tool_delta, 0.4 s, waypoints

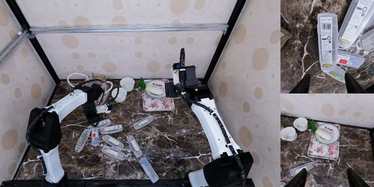R 162 579 532, -13 66 74, 98 -1 18, 71. L -271 791 467, -8 100 -4, 49 0 -87, 59. Camera 882, 0 76 65, 100 0 0

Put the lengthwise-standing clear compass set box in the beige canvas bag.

R500500500500500500501 L503501553500501500499
